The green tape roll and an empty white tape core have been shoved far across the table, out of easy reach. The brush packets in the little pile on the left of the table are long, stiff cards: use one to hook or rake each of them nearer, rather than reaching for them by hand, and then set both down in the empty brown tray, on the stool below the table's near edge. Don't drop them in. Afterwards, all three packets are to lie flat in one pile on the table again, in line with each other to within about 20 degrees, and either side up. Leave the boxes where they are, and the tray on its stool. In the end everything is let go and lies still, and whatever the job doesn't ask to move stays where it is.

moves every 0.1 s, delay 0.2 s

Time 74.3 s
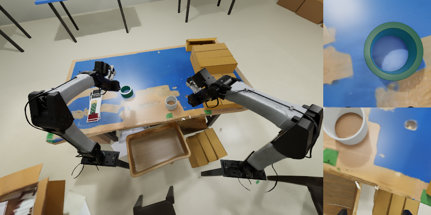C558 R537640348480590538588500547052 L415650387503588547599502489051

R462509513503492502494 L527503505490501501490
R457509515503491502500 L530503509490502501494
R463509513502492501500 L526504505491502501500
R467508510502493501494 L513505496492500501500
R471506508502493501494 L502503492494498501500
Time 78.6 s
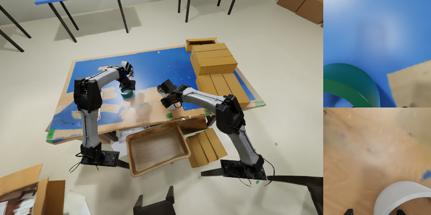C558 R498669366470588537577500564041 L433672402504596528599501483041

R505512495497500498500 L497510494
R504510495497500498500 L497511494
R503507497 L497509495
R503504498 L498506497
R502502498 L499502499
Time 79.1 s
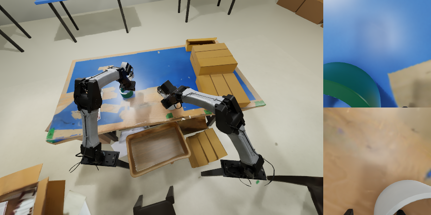C558 R498672366470589535577500564041 L433674401504596526599500484041

R502501499
hold
hold
R501500500500500499460 L500500500500501501460
R501500500500500499460 L500500500500501501460
R501500501500500500483 L500500500500500500483
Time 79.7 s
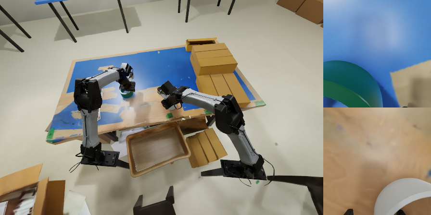C558 R499672365471589534577500564029 L432675401504597525599500484030

R500499501500500500493 L500500500500500501488
R500499501500500500493 L500500500500500501488
R500499501500500500493 L499500500500500501488
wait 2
R500476499 L500476497
R500452496 L501452495500501500490
R499450483501497501493 L505449483501505500490
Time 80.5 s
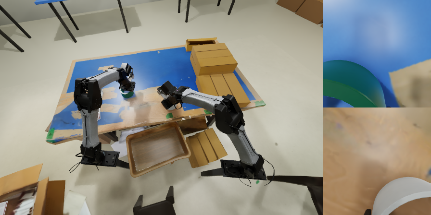C558 R499672365471590534577500564009 L432675401505597525599500483013

R497458470502494502493 L508454470502509500490
R499469455501492501493 L510463456502511499490
R496471464502493502493 L511470465502510499490
R493470467504493504493 L514474469504510498490
R494473468505493505493 L514479470505511497490
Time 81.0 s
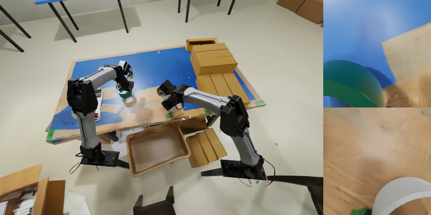C558 R500666356473592529573500568009 L433666391504598521597501477013

R497477461505493505493 L515483460504513497490
R493475469506494506493 L515480471506511496490
R489473471506493508493 L517478474507511495490
R489473471507493509493 L517479473508511495490
R492476464506493508493 L518482464506513496490
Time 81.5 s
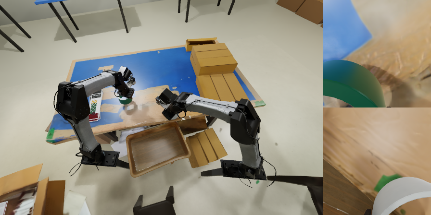C558 R501666341473593525567500574009 L435665377505598518594502465013

R491476471506494508493 L516482471506511496490
R489478471506494508493 L517483472506511495490
R490483471505494508493 L516484470506511495490
R493488465504494507493 L517486462505513495490
R492486472504495507493 L516484470504511495490
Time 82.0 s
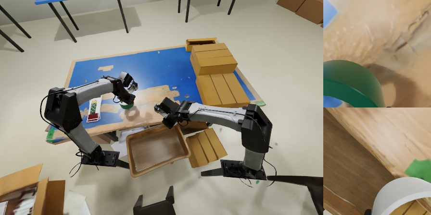C558 R499665326469592523559500581009 L440664363508598519587502451013

R491492477505496508493 L516485471504510495490
R491500481505497509493 L515487469504511495490
R492509478504497508493 L516490459503512496490
R490503483504498508493 L514488467503510495490
R488505491505500510493 L514488469503510495490
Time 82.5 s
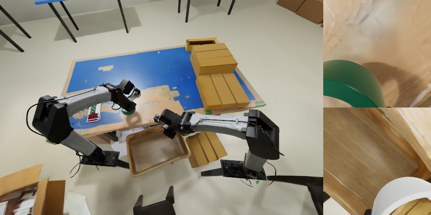C558 R500671313468593519551500586009 L444663348512598518579502439013

R487512498505501510493 L514489466503510495490
R490523500504502509493 L515491459503512496490
R490520501504502507493 L514490467503510496490
R491526502503502506493 L512490468503509496490
R491528503503502506493 L511492466502508496490
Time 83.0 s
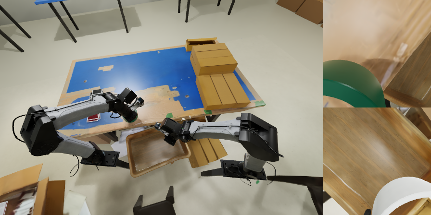C558 R499681307465592519548500588009 L449663333515598516568501427013

R491533504504502506493 L511494458501509496490
R492526503503502506493 L510492466501507496490
R492526504503502506493 L509493467501506496490
R490526505504502507493 L509494465501507497490
R490532504504502507493 L510495457501509497490
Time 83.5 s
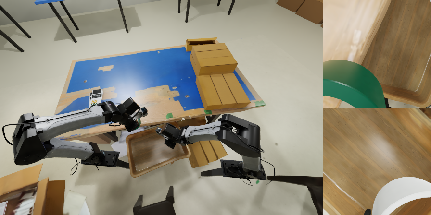C558 R500695307466592519548500588009 L454662320519597514557501418013

R493526503503502505493 L508494466501506497490
R493526503503502505493 L506496468500505497490
R490525504504502506493 L506500467500505498490
R490532505504502507493 L508503461501507498490
R491525504503502506493 L507501468501505497490
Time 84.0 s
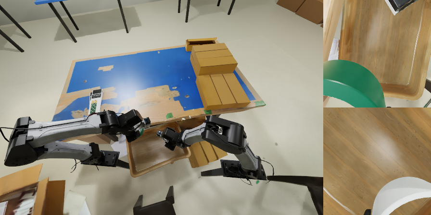C558 R500710307465592519548500588009 L458663305522597511544500410013

R489523505503502506493 L507508474501503496490
R485521507504502507493 L509515478501502495490
R483527508504502508493 L510523475501504495490
R487520506504502507493 L511517480501503495490
R488514506503502506493 L511522489501500495490
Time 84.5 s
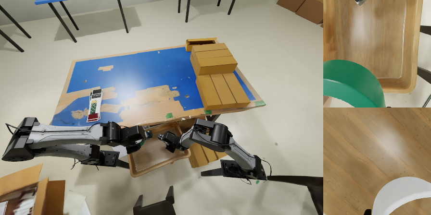C558 R501726306466592519548500588009 L459669291520598508533501406013

R486507507504502507493 L512527495501499494490
R483507508504502507493 L510537495501499494490
R487505506503502506493 L510528496501499494490
R491500505503502505493 L514526498501499492490
R491498505503502505493 L518527501501498491490
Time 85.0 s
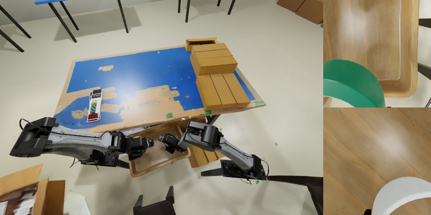C558 R500735307464591519548500588009 L459683285518598507529502404013

R491498505503502505493 L515535501501498492490
R491498505503502505493 L512528501500499493490
R491498504503502505493 L515526501501499491490
R491498504503502505493 L519527501501499490490
R491498505503502505493 L516535501501499491490
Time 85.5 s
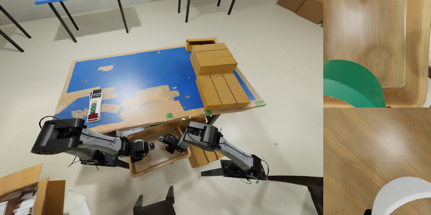C558 R500736307464591519548500588009 L458697285516598507529502404013

R491498505503502505493 L514526501500499492490
R491498505503502505493 L516525501501499491490
R491498505503502505493 L520526501501499490490
R491498505503502505493 L517535501501499492490
R491498505503502505493 L515527501501499493490
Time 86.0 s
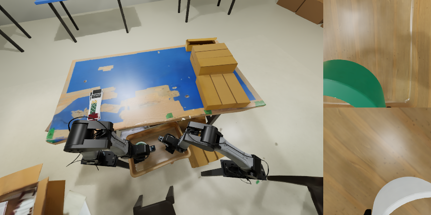C558 R500736307464591519548500588009 L459712285519598507529502404013

R491498504503502505493 L521524501501499491490
R491498505503502505493 L525522502501499489490
R491498505503502505493 L520524501501499491490
R491498504503502505493 L515521501500499493490
R491498505503502505493 L514515501500499493490
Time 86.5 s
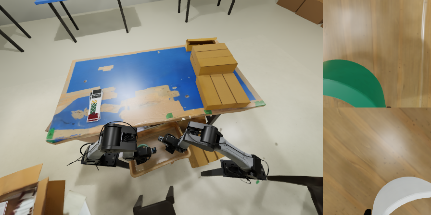C558 R500736307464591519548500588009 L459727285519598507529502404013

R491498505503502505493 L515511501500499493490
R491498504503502505493 L512509500500499494490
R491498505503502505493 L509507500500499495490
R491498505503502505493 L507506500500499496490
R491498504503502505493 L507505500500499497490
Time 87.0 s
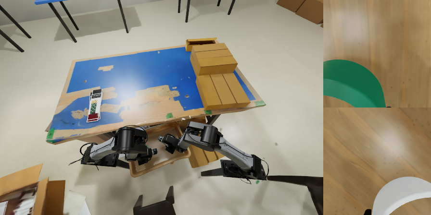C558 R500736307464591519548500588008 L461735285522597508529501404013

R491498505503502505493 L507505500500499497490
R491498505503502505493 L505506500
R491498504503502505493 L504503500
R491498505503502505493 L504501500
R491498505503502505493
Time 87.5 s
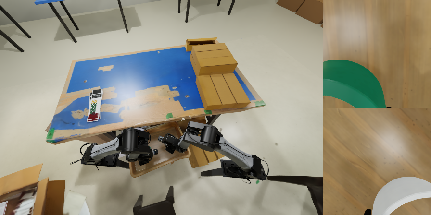C558 R500736307464591519548500588008 L462738285524597508529501404013

R491498505503502505493
R491498504503502505493
R491498505503502505493
R491498505503502505493
R491498505503502505493
R491498505503502505493
R491498504503502505493
R491498505503502505493
R491498505503502505493
R491498504503502505493
R491498504503502505521 L501500500500499499522
R491498505503502505521 L501500500500499499522
R491498504503502505517 L501500499500499499518
R493495503502501504500 L502499500
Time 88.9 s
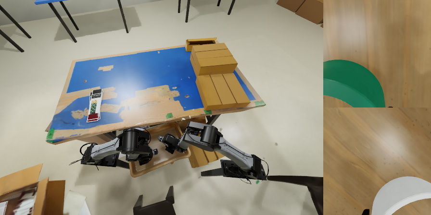C558 R500736307464591520548500587020 L462738285524597508529501404025

R493493503501501503500
R497495502
R499472501 L499475499
R499449501 L499452499
R503427499 L498431499
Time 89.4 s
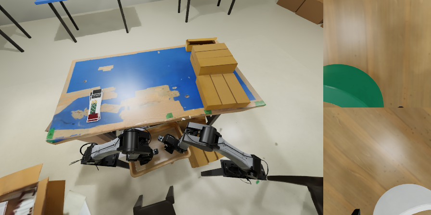C558 R498736308461589522550500587028 L463738286525596508530500405034

R503415499 L498425499
R511419495 L485429498
R522429490499500496500 L471435497499500507500
R524459489498500494500 L471460497499500509500
R520483491497500493500 L473485497499500510500
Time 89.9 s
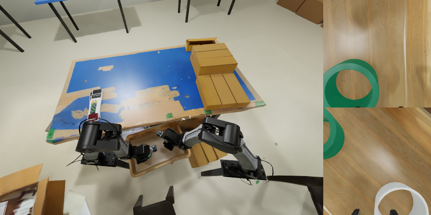C558 R496711308456587524550501587028 L465713285533594509530499405034

R517501493497499493500 L474505498499500512500
R516506493497499493500 L480506498499500509500
R512504495498499495500 L489503499500500505500
R510503496498499496500 L494501499
R508501497 L496500499
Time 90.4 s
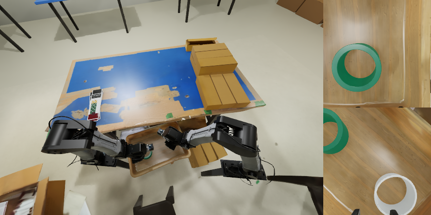C558 R499700307458588524550500587028 L459703285527596508530500405034

R505499498 L498500500
R501497500
R499496501
R497495502
R497495501
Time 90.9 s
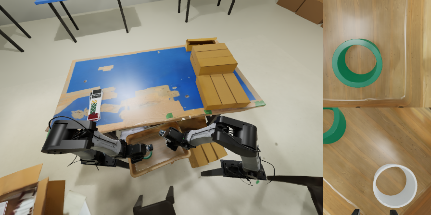C558 R503702305463590522550500587028 L458703285525596508530501405034

R497497501 L502499500
R498499500 L502499500
L502499500
hold
hold
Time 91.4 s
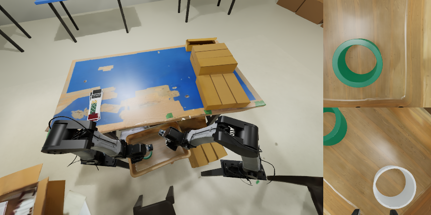C558 R502700306462590522550500587028 L458703285525596509530501405034

hold
hold
hold
hold
hold
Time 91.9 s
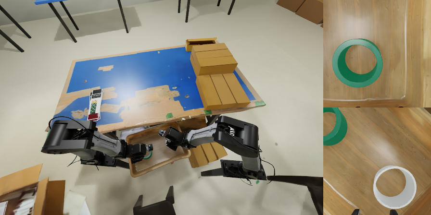C558 R502700306461590522549500587028 L458703285525596509530501405034

hold
hold
hold
hold
hold
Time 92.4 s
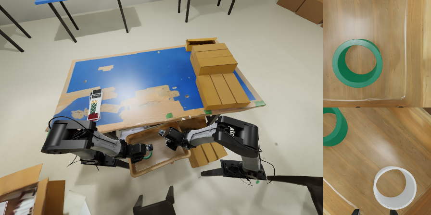C558 R502700306461589522549500587028 L458703285525596509530501405034

done
